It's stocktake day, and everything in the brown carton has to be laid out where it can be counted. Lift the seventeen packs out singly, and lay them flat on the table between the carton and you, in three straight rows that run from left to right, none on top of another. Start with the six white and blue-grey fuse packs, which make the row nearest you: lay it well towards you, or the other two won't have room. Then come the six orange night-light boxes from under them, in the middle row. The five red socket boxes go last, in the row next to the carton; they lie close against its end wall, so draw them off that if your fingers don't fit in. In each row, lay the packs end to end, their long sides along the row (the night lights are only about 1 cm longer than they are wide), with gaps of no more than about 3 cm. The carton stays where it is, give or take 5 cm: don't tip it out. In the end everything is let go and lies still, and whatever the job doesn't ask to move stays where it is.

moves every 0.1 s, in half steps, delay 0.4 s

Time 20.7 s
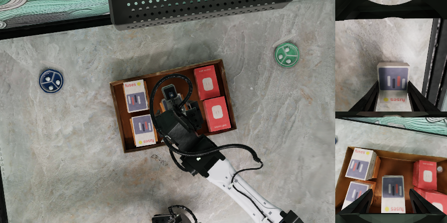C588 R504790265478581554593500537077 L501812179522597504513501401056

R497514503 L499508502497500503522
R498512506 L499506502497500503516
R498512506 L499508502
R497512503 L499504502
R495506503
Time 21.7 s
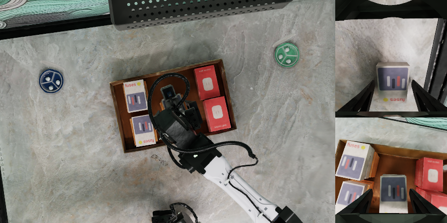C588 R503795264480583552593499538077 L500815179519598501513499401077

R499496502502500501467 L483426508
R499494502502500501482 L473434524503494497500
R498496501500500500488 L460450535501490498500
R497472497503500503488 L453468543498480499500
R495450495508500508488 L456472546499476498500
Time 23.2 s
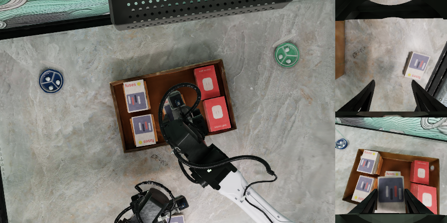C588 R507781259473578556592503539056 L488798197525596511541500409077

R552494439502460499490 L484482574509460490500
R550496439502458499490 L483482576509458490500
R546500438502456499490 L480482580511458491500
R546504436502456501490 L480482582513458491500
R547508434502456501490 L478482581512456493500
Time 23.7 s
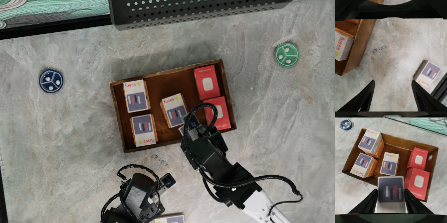C588 R518783246467581548584501555056 L483795209526595519561499421077

R547508434504454501490 L479482584514456495500
R545510433504454501490 L477482585514454495500
R545512433503454503490 L476482587516454496500
R546516432503454503490 L474482586515454498500
R546518430503454505490 L474482588515454498500
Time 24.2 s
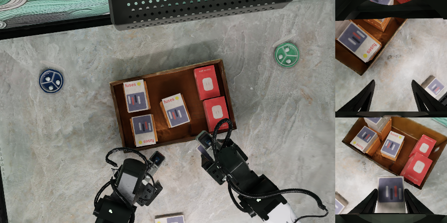C588 R530787235461584538569500573056 L480793221526592528578497437077

R547520428503452505490 L474482588517454498500
R547522426503452505490 L474482588517452498500
R548526422501452504490 L474482586517452498500
R547528418499450504490 L476480589519452499500
R548530416497450503490 L474480588519450499500
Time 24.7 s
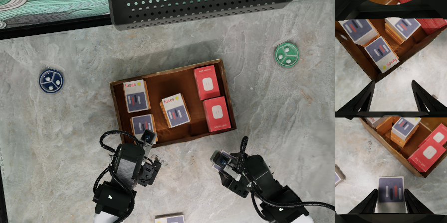C588 R541792225454584528550499587056 L478791234521590538590497457077

R548532414495450503490 L474480588519450499500
R547536409495450503490 L474480588521450499500
R548536407495450503490 L474482586520450501500
R547536405493448504490 L477484585520450501500
R547536405493450504490 L479486585518454503500
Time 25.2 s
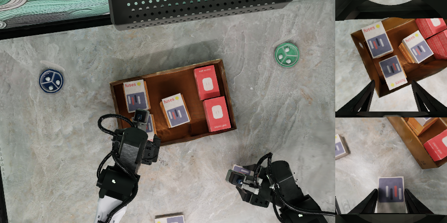C588 R552797215448584518527496596056 L476789247513587547598497480077

R542534408492452506490 L479488577517460505500
R527526416492460508490 L478490558513468506500
R519518424492468508490 L478498542507476506500
R513516431492474508490 L478504534505482505500
R514516433490480508490 L481508530503486505500
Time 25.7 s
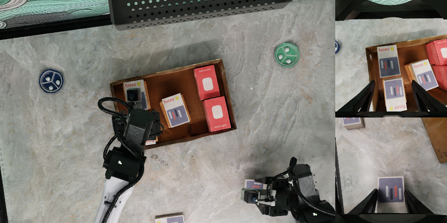C588 R563805205448585505503496600056 L475787262501583556600496505077

R511514437489484509490 L481510524502488507500
R505508443489488509490 L482508520502490507500
R500508446487492509490 L481506518502490507500
R498506448487494509490 L481506516502490507500
R500508448487496509490 L479508515500490506500
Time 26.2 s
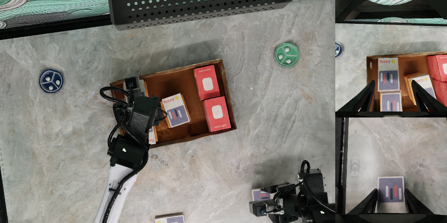C588 R569809199448585499488494599056 L475787269496581558599496513077

R499510450487498509490 L479512515500490506500
R497508451485498508490 L477512515500492506500
R494504455485498508490 L478510513500492506500
R491500458487498509490 L477504510502492507500
R490500460485498508490 L479500509502492507500
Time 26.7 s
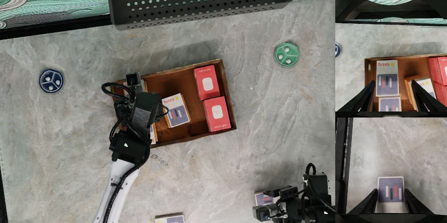C588 R571811196448585498484493599056 L475789271495582557599496514077

R488500459485500508490 L479500509502492507500
R488500459485500508490 L481500509504492507500
R490500460485500508490 L481502507503492505500
R490500462483500508490 L486502505503494503500
R492498469486500506490 L493502504
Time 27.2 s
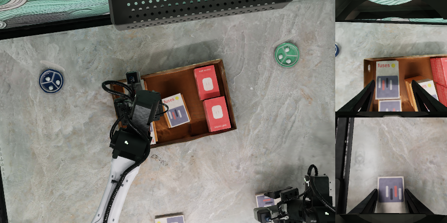C588 R572812195448585497483493598056 L475790272494582556599497514077

R495498482491500504490 L497502503
R498498493 L501504502
L502504501
L502506499
L501506496
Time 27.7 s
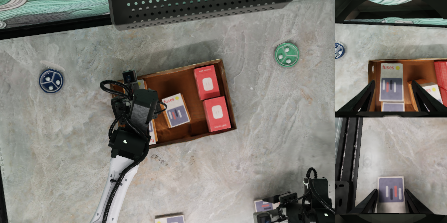C588 R571812191445583492484498599056 L472790273490581557598499518077

L501506496
L501504496
hold
hold
hold
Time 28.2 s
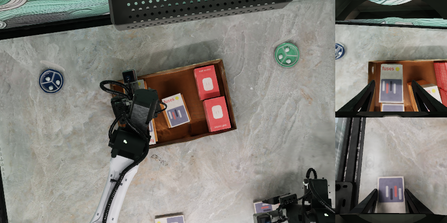C588 R570812190445583491484500599056 L472790273490581558598499518077

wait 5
L500514500496502501500
R500500500 L496530501491504502500
R501504498 L496538499489504501500
R501510498 L496542499489504501500
R501510498 L498524499493504502500
R501508498 L498510499
R501506498498500499522 L500504500
R501504496498500499522 L500504500
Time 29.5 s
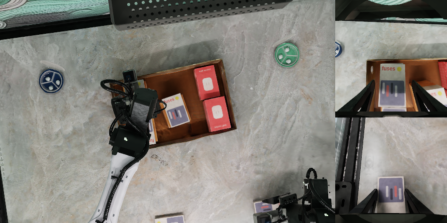C588 R570812190445583492484499599056 L472794273490583555598500518077

R501504496498500499516
R501504496
R501504496
R501502496
hold
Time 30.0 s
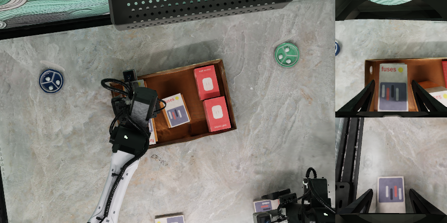C588 R570813190445583492484499599077 L472796273490583554598501518077

hold
R489488503 L500496500
R475474510500502500500 L499494502
R461460522500508500500 L501494502502500499466
R454448539502516501500 L499494502502500499466
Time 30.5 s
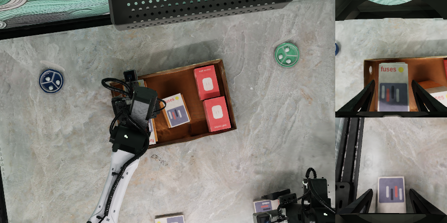C588 R570813190445583492483499599077 L472797273490584553599502516077

R453446549501528504500 L501494502502500499482
R452448553499536504500 L499494502502500501488
R451450557498542506500 L498472501507498498488
R448448562500542506500 L497450503511498497488
R453452566502544507500 L494422498516498494490
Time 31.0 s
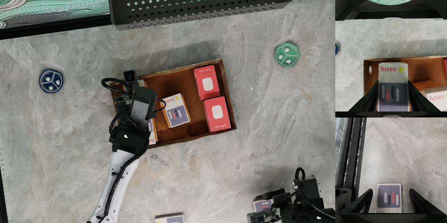C588 R565809191445583491483499598077 L472797273490584553599501516057

R455454567505542505500 L492392492522500494490
R464460563507536504500 L492380490525500492490
R459458568509538505500 L494388467524502494490
R453458572509540505500 L495412449520504495490
R444458576509542505500 L497450429509514496490
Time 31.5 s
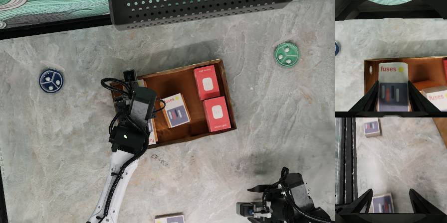C588 R556803197442582498501503600077 L471795273490584554599501516057

R441456581511544507500 L504466424507524498490
R440456585512546508500 L512476425505536497490
R437456587514548510500 L512482425504542499490
R435456588516548511500 L514484427504548499490
R432456589516548511500 L514486427504550499490
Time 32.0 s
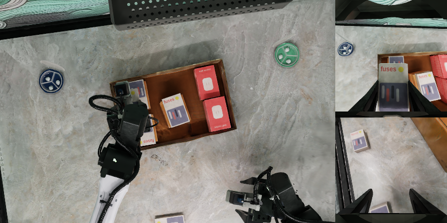C588 R549799204443582507518505598077 L469782263494580560599498514057

R430454589518548511500 L514490427504550501490
R428454588517550513500 L516492426504552501490
R429454586519550515500 L517494424504552501490
R429454586519550515500 L515496421504552499490
R427452586519548515500 L516500419504552499490
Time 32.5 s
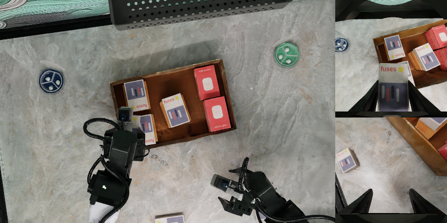C588 R539798212446582518538505592077 L468784247507583555599499489057

R425450585521548516500 L514504417504554499490
R424450583520548518500 L517506415504554499490
R426452581520548518500 L516510411502554499490
R427454580520548518500 L516512409503554497490
R425452577520548518500 L516516409503554497490
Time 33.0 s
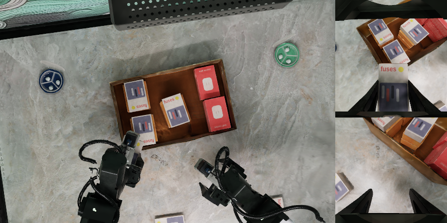C588 R527797220452582531558503582077 L469786232521585549592500461057

R426452575520548518500 L516520409504554495490
R426452573520548518500 L516522409504554495490
R429454572520548518500 L516526409502554494490
R432458567519548515500 L518528410502554494490
R435462563517548515500 L518530410502554492490
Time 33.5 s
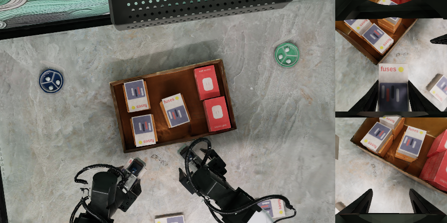C588 R515796229459580544574501567077 L470790217533585541576501436057

R438464560517548513500 L519534408502556492490
R441466558515548512500 L519536408500554492490
R441468557516548511500 L519536408500556492490
R444472555516546509500 L520538410500554492490
R451478549515540506500 L519536416500550492490
